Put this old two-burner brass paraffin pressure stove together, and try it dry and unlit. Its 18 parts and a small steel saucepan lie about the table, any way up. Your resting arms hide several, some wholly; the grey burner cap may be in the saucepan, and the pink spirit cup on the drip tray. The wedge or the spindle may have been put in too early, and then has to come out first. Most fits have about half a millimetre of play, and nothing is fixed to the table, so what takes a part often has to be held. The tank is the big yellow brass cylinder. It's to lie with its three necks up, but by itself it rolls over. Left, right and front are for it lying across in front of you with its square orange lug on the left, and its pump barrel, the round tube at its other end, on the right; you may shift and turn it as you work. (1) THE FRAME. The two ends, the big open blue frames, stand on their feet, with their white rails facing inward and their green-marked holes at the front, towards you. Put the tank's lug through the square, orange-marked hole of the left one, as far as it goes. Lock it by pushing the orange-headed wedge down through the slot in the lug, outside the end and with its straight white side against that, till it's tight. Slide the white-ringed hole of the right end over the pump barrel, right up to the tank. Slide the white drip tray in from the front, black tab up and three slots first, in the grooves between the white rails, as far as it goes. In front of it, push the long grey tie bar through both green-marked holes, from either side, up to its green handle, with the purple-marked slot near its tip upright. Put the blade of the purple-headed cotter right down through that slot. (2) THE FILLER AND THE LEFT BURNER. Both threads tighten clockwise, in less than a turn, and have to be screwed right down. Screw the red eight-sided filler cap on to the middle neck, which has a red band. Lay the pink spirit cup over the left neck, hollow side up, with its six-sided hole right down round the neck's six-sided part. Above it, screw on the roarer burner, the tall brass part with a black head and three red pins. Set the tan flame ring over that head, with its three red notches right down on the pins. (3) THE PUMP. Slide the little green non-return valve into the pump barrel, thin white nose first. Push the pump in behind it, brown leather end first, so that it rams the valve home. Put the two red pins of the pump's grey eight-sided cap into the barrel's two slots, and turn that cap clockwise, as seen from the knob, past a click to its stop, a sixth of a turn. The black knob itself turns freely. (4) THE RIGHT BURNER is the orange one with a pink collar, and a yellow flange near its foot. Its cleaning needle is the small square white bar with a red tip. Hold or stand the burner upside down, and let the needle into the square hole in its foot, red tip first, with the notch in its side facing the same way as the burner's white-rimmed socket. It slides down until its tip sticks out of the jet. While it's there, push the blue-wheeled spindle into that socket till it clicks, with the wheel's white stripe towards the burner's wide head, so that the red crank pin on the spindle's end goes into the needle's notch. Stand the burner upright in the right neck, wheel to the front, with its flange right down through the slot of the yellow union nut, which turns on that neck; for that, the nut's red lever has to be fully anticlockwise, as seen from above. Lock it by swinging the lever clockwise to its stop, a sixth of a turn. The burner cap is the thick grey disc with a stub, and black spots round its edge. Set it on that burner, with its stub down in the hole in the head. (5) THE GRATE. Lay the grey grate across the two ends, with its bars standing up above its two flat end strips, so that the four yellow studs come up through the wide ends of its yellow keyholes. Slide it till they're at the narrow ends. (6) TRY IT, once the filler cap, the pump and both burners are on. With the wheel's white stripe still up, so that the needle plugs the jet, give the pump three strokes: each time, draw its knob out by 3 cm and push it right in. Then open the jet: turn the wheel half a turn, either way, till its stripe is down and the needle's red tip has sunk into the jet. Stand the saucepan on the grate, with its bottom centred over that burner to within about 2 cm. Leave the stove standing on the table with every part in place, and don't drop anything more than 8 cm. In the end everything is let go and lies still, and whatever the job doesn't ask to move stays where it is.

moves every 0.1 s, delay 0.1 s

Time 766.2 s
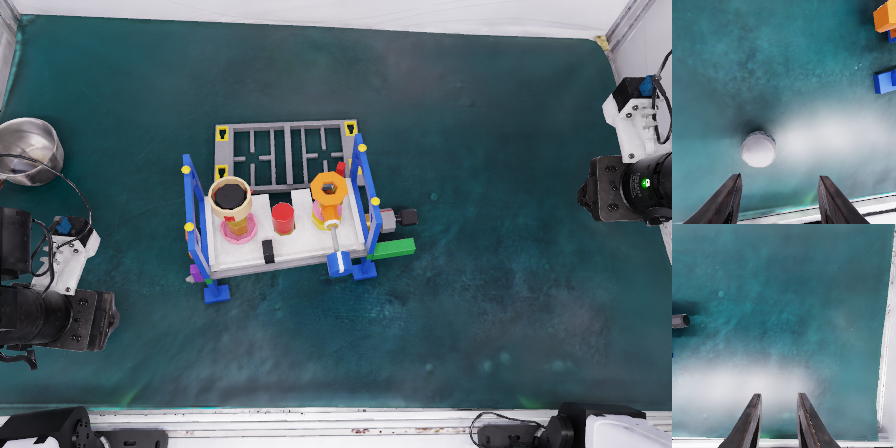C563 R588630326500591541600499501027 L433665295509596526599493489052

L488506499505492504500
L489505500505492504500
L490504500505493504500
L491504501504493504500
L491504501504493503500
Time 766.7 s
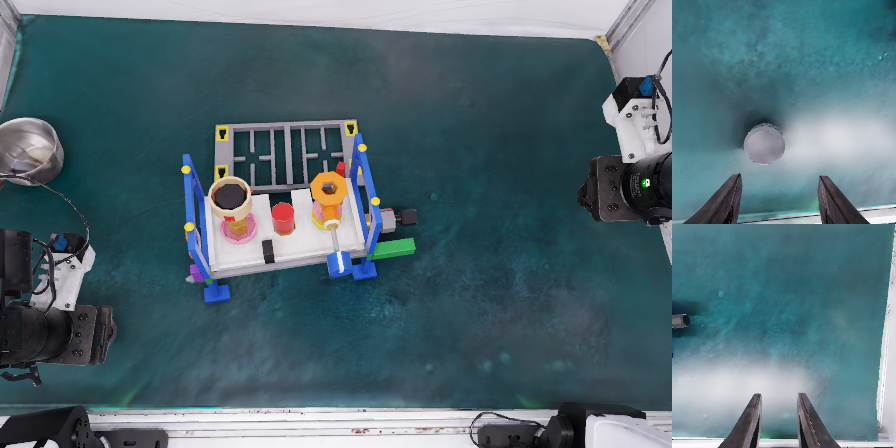C563 R588630326500591541600499501027 L431669292506596527600496494052

L491504501504493503500
L491502502504494503500
L492499504504495503500
L493498505504496503500
L494498505504496503500
